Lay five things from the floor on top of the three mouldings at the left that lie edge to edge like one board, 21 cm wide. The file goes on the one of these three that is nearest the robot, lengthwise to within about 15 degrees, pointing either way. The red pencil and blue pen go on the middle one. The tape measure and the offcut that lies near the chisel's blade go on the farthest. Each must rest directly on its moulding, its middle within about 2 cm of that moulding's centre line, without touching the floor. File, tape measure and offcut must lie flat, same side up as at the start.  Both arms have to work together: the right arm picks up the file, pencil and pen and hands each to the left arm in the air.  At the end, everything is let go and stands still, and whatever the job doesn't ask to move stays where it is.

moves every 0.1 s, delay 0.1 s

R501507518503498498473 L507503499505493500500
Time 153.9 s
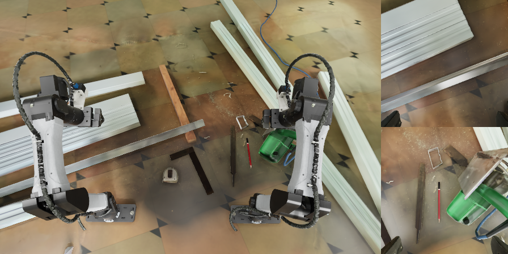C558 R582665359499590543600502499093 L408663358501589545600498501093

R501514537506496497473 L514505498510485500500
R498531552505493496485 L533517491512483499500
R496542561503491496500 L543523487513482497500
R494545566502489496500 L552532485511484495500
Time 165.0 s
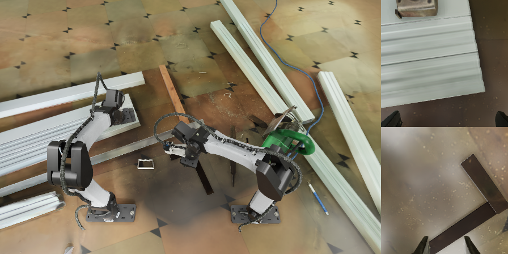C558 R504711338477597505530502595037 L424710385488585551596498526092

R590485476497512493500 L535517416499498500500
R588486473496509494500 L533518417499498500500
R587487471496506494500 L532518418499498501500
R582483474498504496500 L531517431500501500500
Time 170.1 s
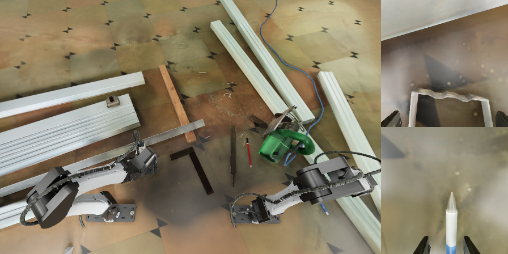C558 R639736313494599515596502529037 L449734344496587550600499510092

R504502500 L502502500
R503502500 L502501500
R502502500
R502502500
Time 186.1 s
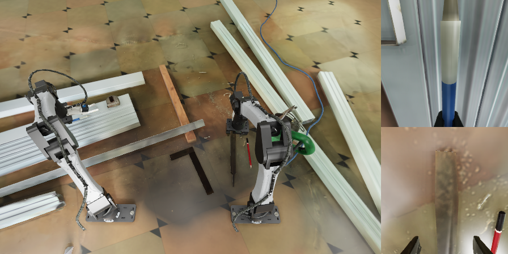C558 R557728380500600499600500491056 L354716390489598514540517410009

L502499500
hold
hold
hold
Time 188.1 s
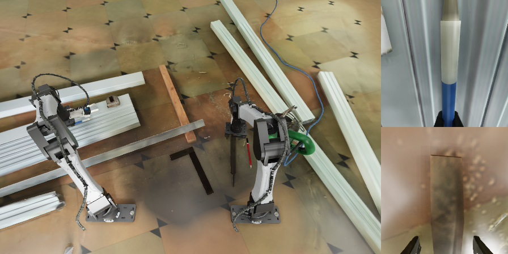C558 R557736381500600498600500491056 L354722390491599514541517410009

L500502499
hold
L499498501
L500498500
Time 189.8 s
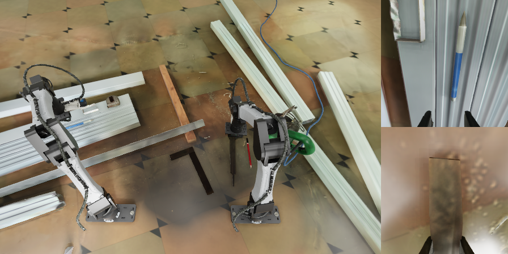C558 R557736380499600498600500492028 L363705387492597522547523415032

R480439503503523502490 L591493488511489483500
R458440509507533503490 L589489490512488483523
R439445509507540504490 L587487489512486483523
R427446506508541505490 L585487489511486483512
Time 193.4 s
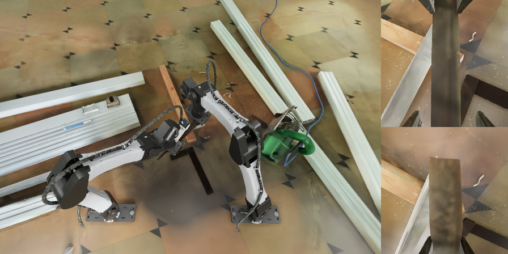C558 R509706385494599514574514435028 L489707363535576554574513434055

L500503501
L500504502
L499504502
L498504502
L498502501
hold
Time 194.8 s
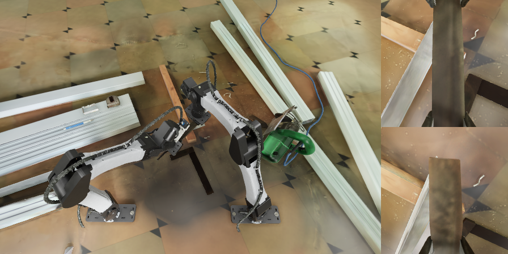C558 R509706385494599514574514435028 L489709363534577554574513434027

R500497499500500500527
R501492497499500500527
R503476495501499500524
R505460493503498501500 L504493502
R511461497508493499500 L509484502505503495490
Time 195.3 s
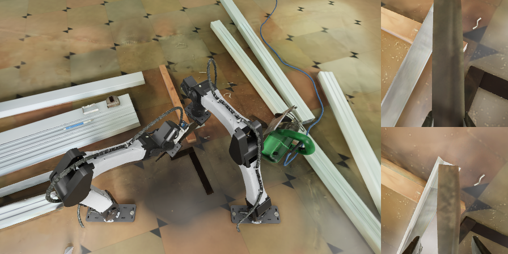C558 R509701385492598516574516435053 L487712362531581550573513433027

R517469500512488496500 L512479500505506494490
R535486494517480490500 L499480499504514494490
R549501491521476485500 L485482498503522494490
R566510480521472482500 L460479505505525494490
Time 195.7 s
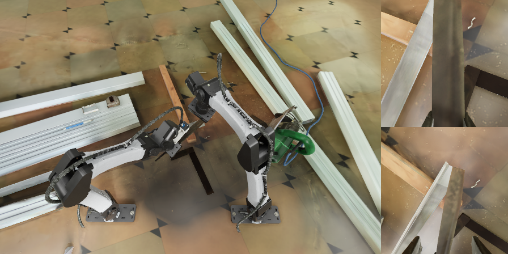C558 R515693381491596526582522447053 L486711362536580548569512429027

R570506478522470481500 L445479509505527495490
R570506474521468481477 L434485508504526496490
R568508470519466480476 L430492504503526497490
R565510470519465481486 L428503499499525498490
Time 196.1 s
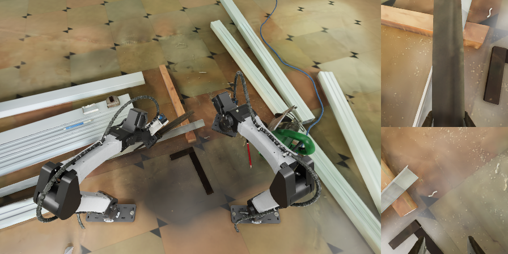C558 R540696368496591541595516474038 L463706369544578546561512422027

R562510471519464481500 L429510496496525499490
R556515480521470483500 L432507498495524497490
R552520488522476485500 L433501501495523496490
R538540498517487490500 L435496500495521494490
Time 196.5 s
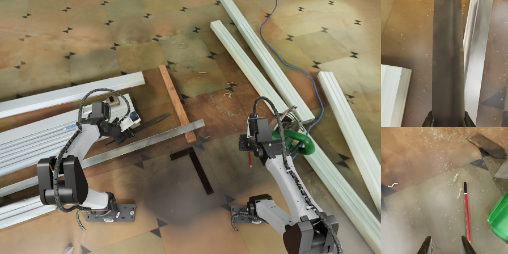C558 R567701355499580560600502499031 L428710374545582536552509415027

R527553505511496495500 L437494498494520492490
R509559504502498499500 L439494498493518490490
R503557500495501502500 L440494498491516489490
R500536498495500502500 L445495505494512490490
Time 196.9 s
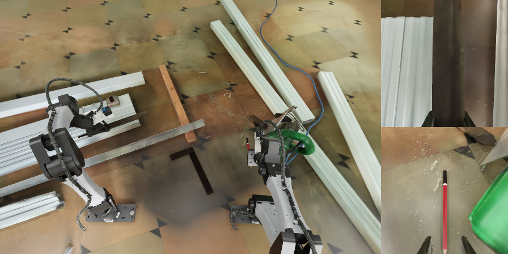C558 R574720352502580561600498499031 L397711381545584529543507410027

R499521497495500502500 L451497510497508491490
R499509499 L476510504496503490490
R498505501 L496523497494500489490
R498505501 L514520489492500488490
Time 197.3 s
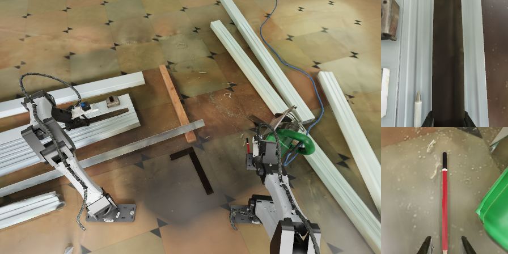C558 R575725351502582557600498499031 L377714387545584529542508410027

R498505501 L518512490494500489490
R498505501 L518504492495500490490
R498505501 L518501491496501490490
R498505500 L519500492496501490490
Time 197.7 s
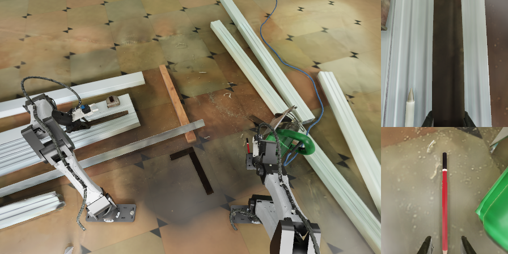C558 R575725351502582557600498499031 L377717386546584528542507409027

R498504500 L519500491496501490490
R499503499 L518500491496500490490
L516499492496500492490
L512498496498500494490
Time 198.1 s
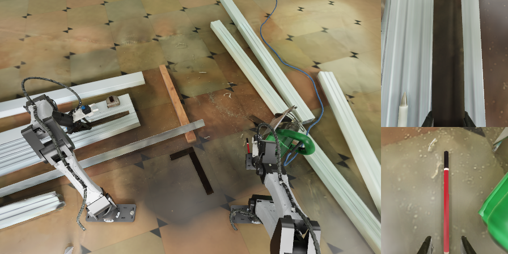C558 R574726351501583556600499500031 L380717385551582526542502409027

L507498498499500496490
L504499499
hold
hold
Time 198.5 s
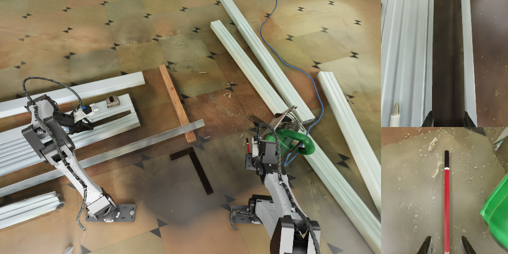C558 R574726351501583556600500499031 L382716384554580525542500409027

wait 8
R501503507504500500500 L497506502501501502490
R502505515507501499500 L497512504502501503490
R502512513506500499500 L497516504502501503490
R501513511505500500500 L497517504
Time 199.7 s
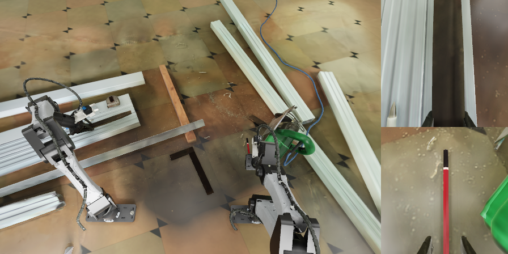C558 R574730352501582557600500499031 L383719384554580525542499409027

R500515504502500500500 L497514503501501502490
R499517498498500500500 L499511501500501501490
R499510498 L499507501
R500504501 L499504501
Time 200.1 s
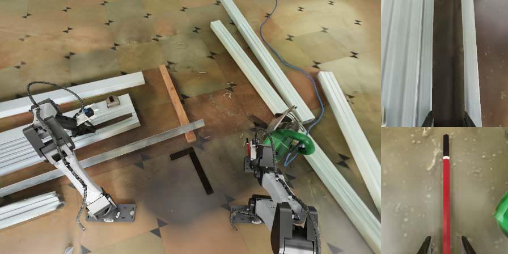C558 R574735351501583556600500499031 L383723384555580524542498409027

L498501502
L498501502
L498500501
hold
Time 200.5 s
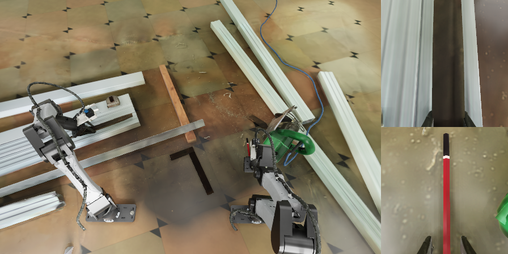C558 R574735351501583556600500499031 L382723384554580524542499409027

hold
hold
hold
hold
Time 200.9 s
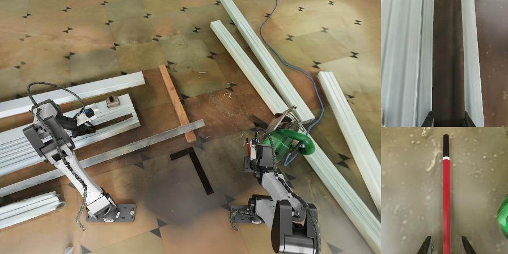C558 R574735351501583556600500499031 L382723384554580524542500409027

R500501498500500500470 L498491501501500502526
R500501498500500500470 L498482503502500503526
R500501498500500500488 L500470500500499501522
R500501498 L502460496498497500500
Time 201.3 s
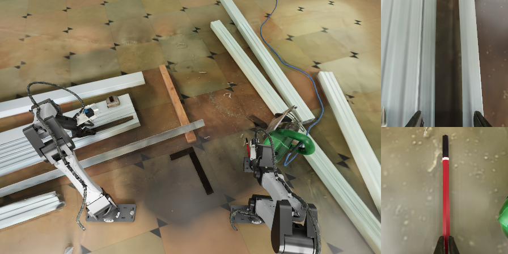C558 R574735352500582557600500499005 L382721385554581525541500409050

R499487494497502502500 L507452496495491499500
R499473490495503503500 L512447498493486499500
R489458500500507509496 L533455497487477498500
R480447513507510515496 L552466495482471496500
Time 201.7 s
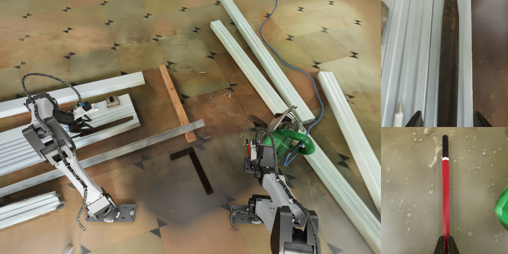C558 R574730350500583556600502497005 L385709386553581526549496413050

R455452524510510525496 L570474488478468494500
R436457531512510533496 L573476489477467494500
R420456535513506538496 L571476490477467495487
R415449539516505541496 L569475491477466496487
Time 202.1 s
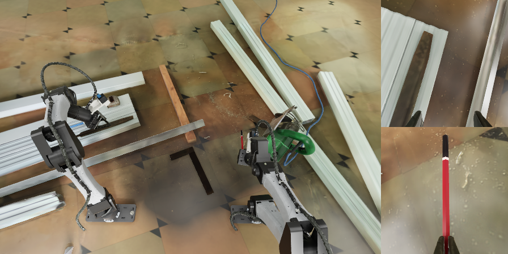C558 R556721355483578560596526493006 L412702381555581519566472430045

R412439540519504542496 L569471494479467496493
R409432540521503544496 L568467497481467496500
R408430537520502544496 L568468497481467496500
R410428536520501545496 L568470495480467496500
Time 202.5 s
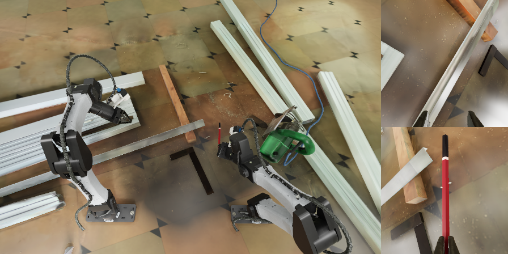C558 R528712360457562566581558499006 L439693378557581513576454455039

R413427533519501545496 L569475498481469497500
R414427530518501545496 L570477502482470497500
R417432526516501542496 L566481509490476497500
R420437523514500539496 L561485516497482497500
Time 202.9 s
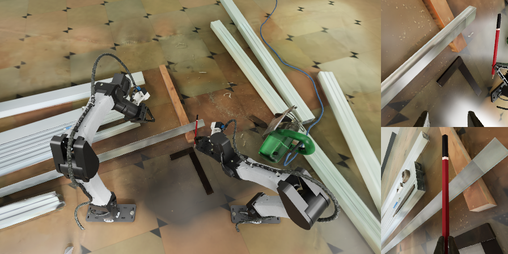C558 R504705365440543567561579504005 L462687374558581507580444478039

R432452519511500530496 L546509520501489499500
R443464515509499523496 L535530523503495501500
R468483508505499512496 L522536520503497503500
R487499501502499503496 L514534517503498503500
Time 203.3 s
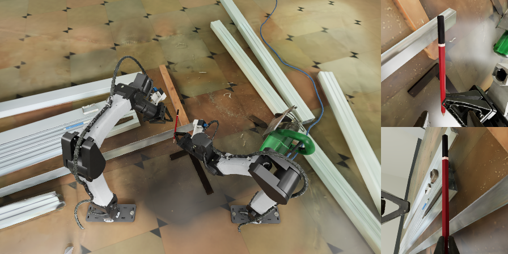C558 R483702367430527567542590508005 L480692374560580504579441485039

R496497500 L508523516504497503500
R497494501 L507516514505497502500
R497494501 L505514512504497503500
R497494501 L503515510503498503500
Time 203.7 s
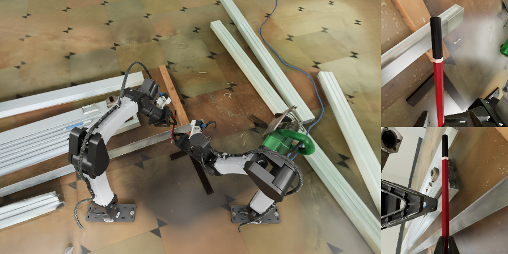C558 R482702367430527566542590508006 L483697375560580503580441485039

R497494501 L500512510503498503500
R497494501 L498509510504497503500
R497494501 L498506511504497503500
R497494501 L498505511504497503500
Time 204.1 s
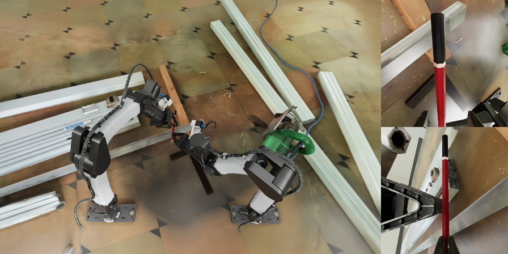C558 R482702367430527567542590508006 L483699375559581502580442486039

R497495501 L498504511504497503500
R498496501 L498504511504497502500
R499497501 L499503509504498502500
R499497501 L499503507503498501500
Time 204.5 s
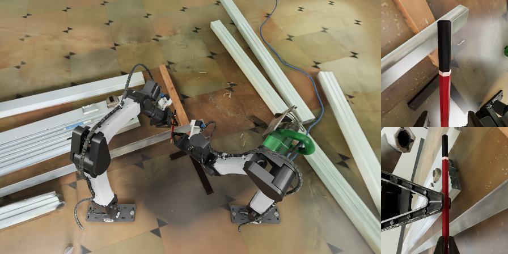C558 R482701367430525567541591509006 L483700376558581505581443485039

R499498501 L499503504
R499498501 L499502501
R499498501
R499498501
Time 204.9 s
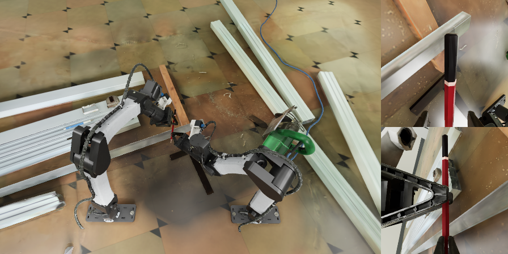C558 R482701367430525567542591509006 L483700378557582507582444486039

R499498501
R499498501
hold
hold
hold
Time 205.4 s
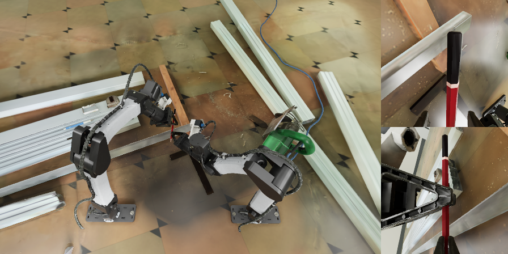C558 R482701368430525567541591510006 L483701377557582507582444486039

hold
L500499499500501500461
L501499500500501500461
L501499499500501500484
L500500500500500501494
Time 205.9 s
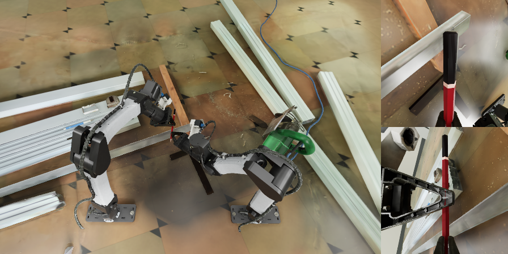C558 R482701367430525567541591510006 L483700377557582507581444486006

L500500500500500501494
L500500500500500501494
R502496500500500500530
R503492499501501501530
R513501488498500496521 L501495502501501500494
R524510477495500492500 L503489504503503498494
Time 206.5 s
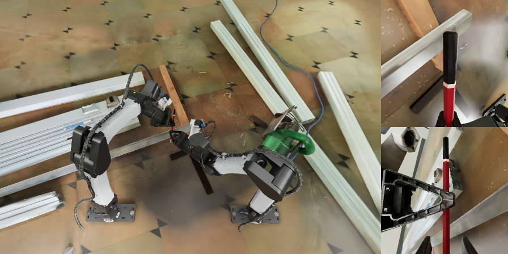C558 R482701367430525567542590509033 L483701377556582506582445486006

R548518459489498480540 L492491508503506500494
R566528447484497470540 L481497509503509502494
R586526444481495460540 L459506514503517508494
R600530445477494453521 L439513518504522513494
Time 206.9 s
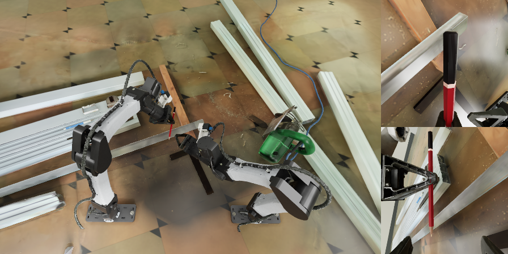C558 R497697356434539564555583506081 L479699380555584505582448478006

R600523457479497455512 L426515522508529519494
R591508465483498460500 L420516520510534523494
R570492478490500472500 L421514522511536524494
R551485488496501482500 L422513525511535524494
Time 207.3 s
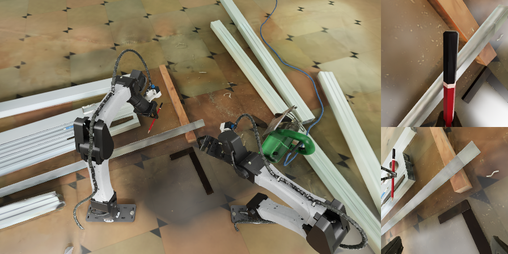C558 R524692352455563563580560497092 L456703391538592502582467453006

R527501495495501491500 L421514528512534524494
R511513499495502497500 L421514529512533524494
R502515497495500499500 L421513532512533525494
R500513497496500500500 L422511536513533525494
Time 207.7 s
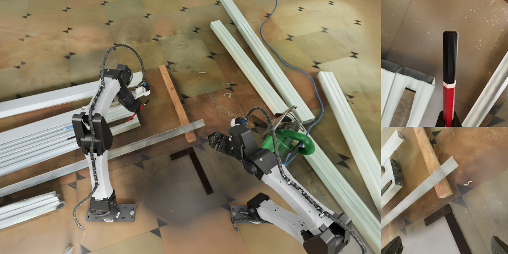C558 R530690353461567563584555494092 L433706401517598507569494428006

R500510496 L423510537513531525494
R501509496 L424510538513529524494
R501509496 L434511534512523520494
R501509496 L443512530511517516494
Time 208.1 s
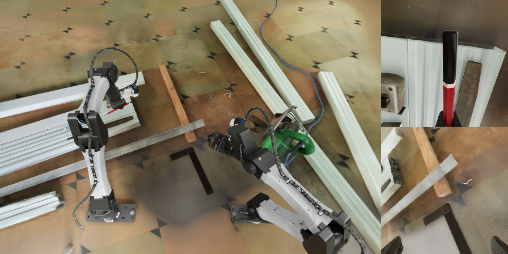C558 R530691353461567563584554494092 L410710410497599515546515413006

R501507496 L464518520508509509494
R501503497 L481526511505502503494
L493534499499499499494
L498534492495498498494
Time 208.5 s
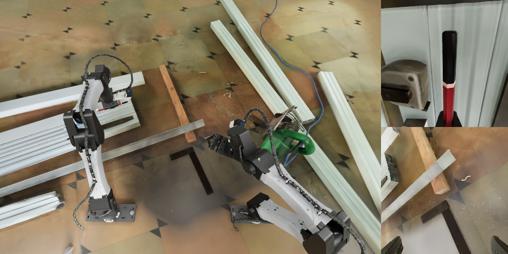C558 R530693352460568561584554494092 L402718412491598518539520410006

L498522495496498498494
L497514497498498498494
L497510499
L497506499
